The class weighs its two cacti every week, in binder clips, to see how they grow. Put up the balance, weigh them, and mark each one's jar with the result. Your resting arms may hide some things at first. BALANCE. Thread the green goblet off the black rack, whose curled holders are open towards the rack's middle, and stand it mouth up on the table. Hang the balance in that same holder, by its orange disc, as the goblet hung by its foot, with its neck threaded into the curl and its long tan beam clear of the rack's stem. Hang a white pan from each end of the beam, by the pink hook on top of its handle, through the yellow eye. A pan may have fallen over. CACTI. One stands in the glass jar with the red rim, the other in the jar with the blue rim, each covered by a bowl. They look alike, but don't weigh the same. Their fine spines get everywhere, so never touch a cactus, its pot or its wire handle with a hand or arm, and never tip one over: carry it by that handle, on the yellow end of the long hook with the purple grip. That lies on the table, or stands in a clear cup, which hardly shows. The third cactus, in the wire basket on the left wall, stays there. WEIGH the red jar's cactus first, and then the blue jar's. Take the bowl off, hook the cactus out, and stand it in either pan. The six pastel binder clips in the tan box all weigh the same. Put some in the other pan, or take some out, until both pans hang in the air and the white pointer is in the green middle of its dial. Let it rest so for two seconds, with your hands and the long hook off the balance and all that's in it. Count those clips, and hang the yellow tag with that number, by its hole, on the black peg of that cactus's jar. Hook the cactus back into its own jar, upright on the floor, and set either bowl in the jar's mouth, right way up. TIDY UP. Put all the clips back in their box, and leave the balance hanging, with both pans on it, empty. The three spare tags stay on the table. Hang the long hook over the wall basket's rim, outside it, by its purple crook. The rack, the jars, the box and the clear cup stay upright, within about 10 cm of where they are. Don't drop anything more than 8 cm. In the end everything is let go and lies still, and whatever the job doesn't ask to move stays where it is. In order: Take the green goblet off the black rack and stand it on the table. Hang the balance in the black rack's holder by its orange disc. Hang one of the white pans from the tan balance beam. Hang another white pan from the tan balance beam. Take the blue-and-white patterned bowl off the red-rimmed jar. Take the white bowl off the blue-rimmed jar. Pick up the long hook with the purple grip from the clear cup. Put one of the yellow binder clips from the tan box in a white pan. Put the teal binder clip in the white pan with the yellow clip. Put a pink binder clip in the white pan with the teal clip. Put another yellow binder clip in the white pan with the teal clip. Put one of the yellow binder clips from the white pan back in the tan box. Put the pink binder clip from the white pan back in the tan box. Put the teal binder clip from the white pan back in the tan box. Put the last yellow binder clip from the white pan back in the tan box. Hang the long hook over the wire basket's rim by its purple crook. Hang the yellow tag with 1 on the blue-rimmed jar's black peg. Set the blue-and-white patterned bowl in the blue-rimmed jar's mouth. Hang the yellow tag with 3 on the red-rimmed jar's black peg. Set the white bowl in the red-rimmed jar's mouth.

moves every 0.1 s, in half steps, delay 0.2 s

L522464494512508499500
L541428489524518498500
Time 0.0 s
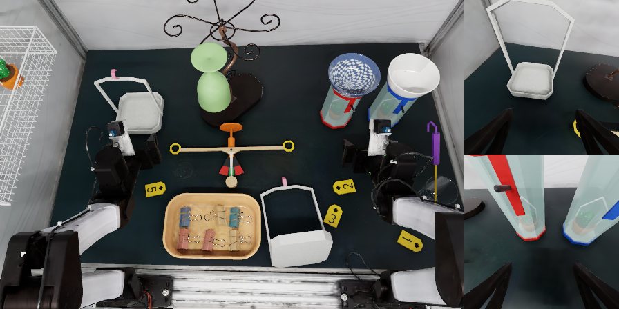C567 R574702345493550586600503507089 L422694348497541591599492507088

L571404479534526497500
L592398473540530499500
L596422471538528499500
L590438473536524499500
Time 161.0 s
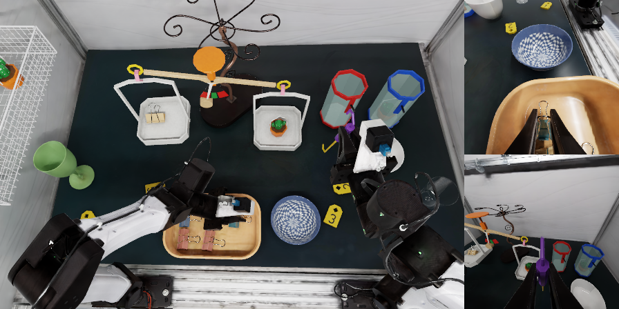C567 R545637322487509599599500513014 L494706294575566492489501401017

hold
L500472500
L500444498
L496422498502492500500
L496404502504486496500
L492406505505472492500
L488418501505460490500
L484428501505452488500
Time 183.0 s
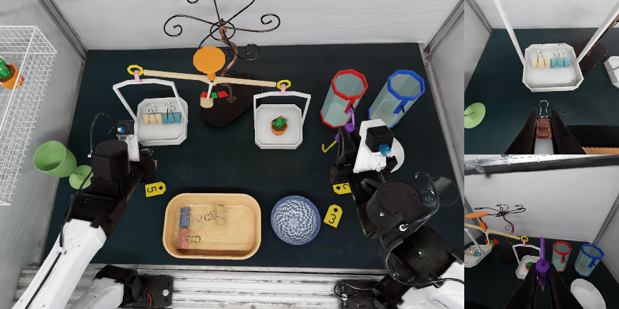C567 R545637322487509599599500513014 L432680331501565576600501498017

L496456522516494499500
L498456522516496499500
L497462518514496499500
L499476510510498499500
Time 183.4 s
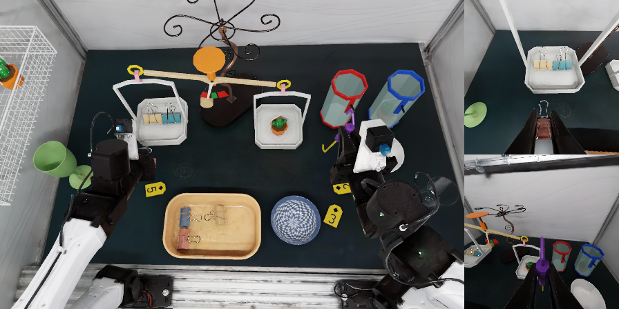C567 R545637322487509599599500513014 L432677333499562578600500501017

L498490504
hold
hold
hold
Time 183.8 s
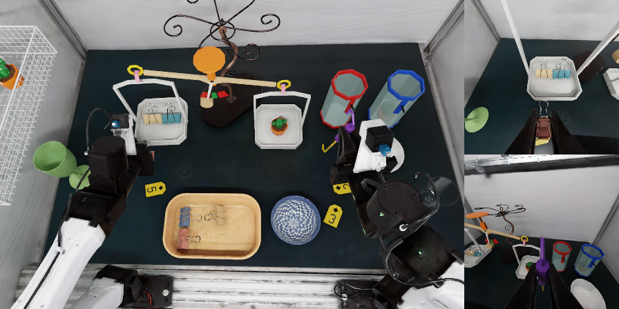C567 R545637322487509599599500513014 L432674334499559581600500502017

hold
L500500524506500502500
L498498552514500501500
L498500576520500503500
L498498586524500502500
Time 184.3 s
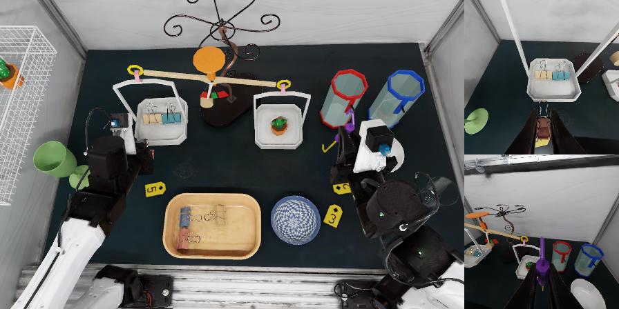C567 R545637322487509599599500513014 L432673337499557582600500502017

L496494581526502502500
L495492571524502502500
L497504544518502503500
L500522524512504501500
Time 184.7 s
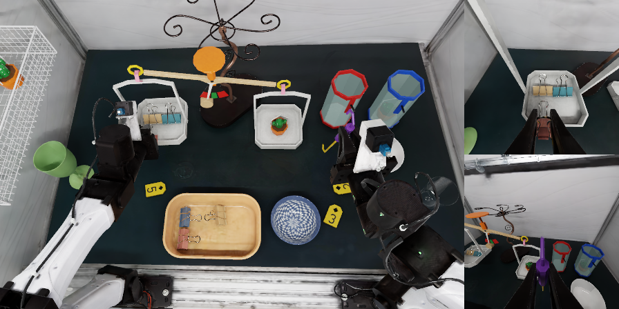C567 R545637322487509599599500513014 L432675348498549587600500503017

L501536508506504502500
L500554500
L498546498
L498530498
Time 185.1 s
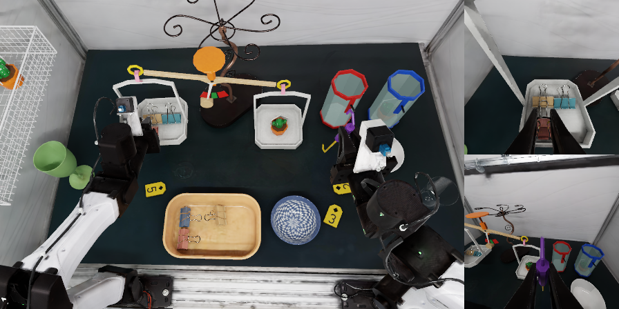C567 R545637322487509599599500513014 L432678351498544590600500502017

L498518498500502502515
L498516498498502502515
L498522496496502502510
L498526494494502502500
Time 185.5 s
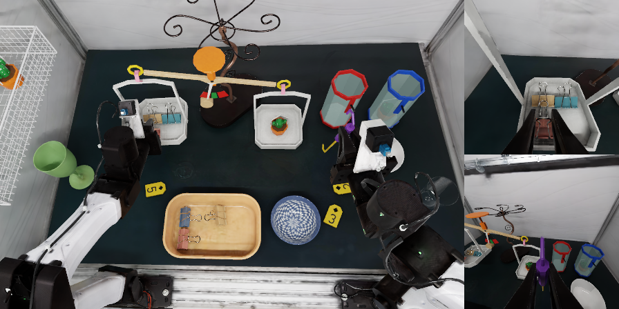C567 R545637322487509599599500513014 L432678352498541591600499502030

L498526494494502502500
L500520496494502502500
L500510498
hold
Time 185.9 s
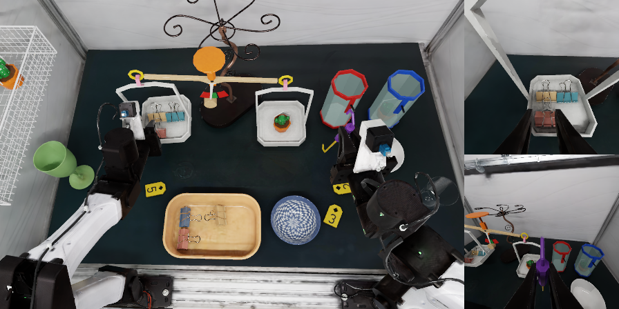C567 R545637322487509599599500513014 L432681351498543590600501502030

L501490482
L499480464
L500470446
L502466442
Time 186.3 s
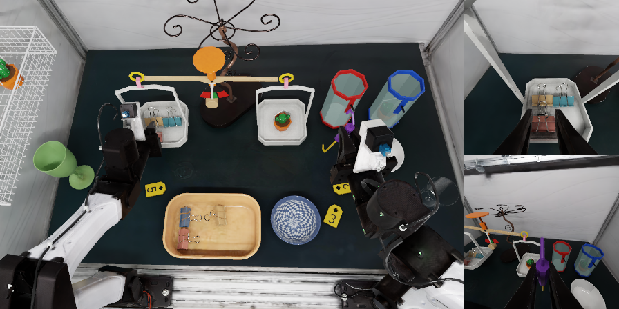C567 R545637322487509599599500513014 L432679349498543590600501501030

L502478448
L503496454492498501500
L501506458490498501500
L499508462490498501500
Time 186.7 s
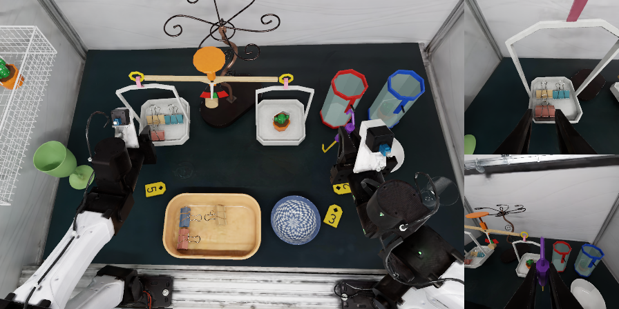C567 R545637322487509599599500513014 L432673342499541591600501500030

L499504466492496501500
L500502470494496500500
L500502472494496498500
L498502474496496498500
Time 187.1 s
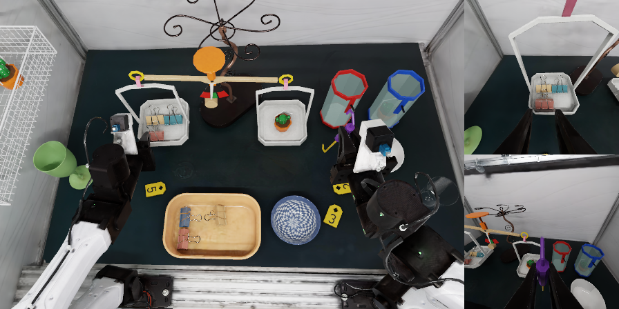C567 R545637322487509599599500513014 L432672339499542591600502500030

L500500474
L500502478
L501504484
L499506490
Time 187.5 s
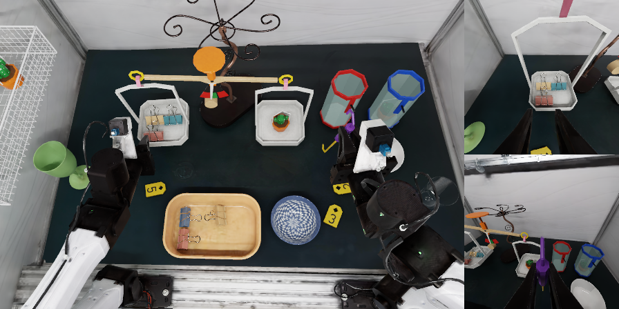C567 R545637322487509599599500513014 L432672336499542591600501500030

L499506490
L499506492
L499504492
L500502494
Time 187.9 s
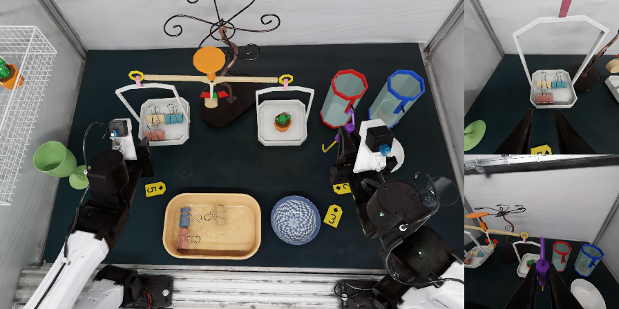C567 R545637322487509599599500513014 L432672335499543590600502501030

L500500496
hold
hold
hold
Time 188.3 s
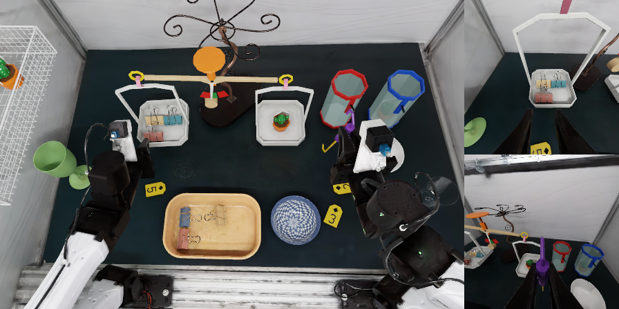C567 R545637322487509599599500513014 L432672334498544590600501502030

hold
hold
hold
hold
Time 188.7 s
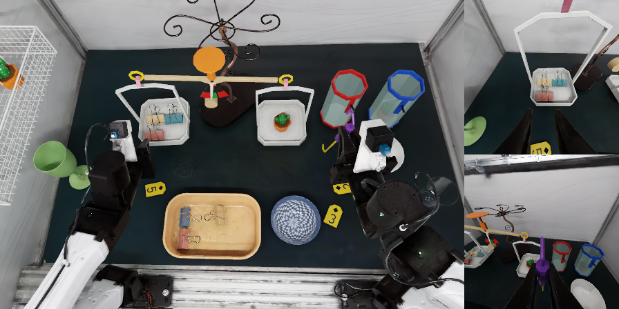C567 R545637322487509599599500513014 L432673334498544590600501502030

hold
hold
hold
hold
